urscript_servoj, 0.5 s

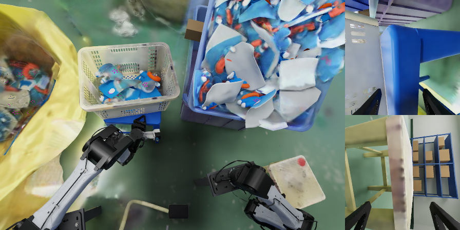R joints -142 200 85 83 -69 -113, -165 -663 299, 33 -92 -19, -5 -22 97, 94. L joints -50 173 77 69 -18 75, 379 -38 385, 78 -45 -42, -42 12 -90, 67. Camera 52 -1 1304, 33 -20 -92, -25 -96 12
servoj([-2.4760, 3.4986, 1.4919, 1.4455, -1.1976, -1.9770]) # right
rq_move(1) # right
servoj([-0.8690, 3.0250, 1.3498, 1.2116, -0.3166, 1.3121]) # left
rq_move(75) # left

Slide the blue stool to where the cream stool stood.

servoj([-2.4807, 3.3789, 1.2734, 1.4391, -0.9849, -1.9594]) # right
rq_move(0) # right
servoj([-0.8652, 3.0258, 1.3498, 1.2109, -0.3115, 1.3127]) # left
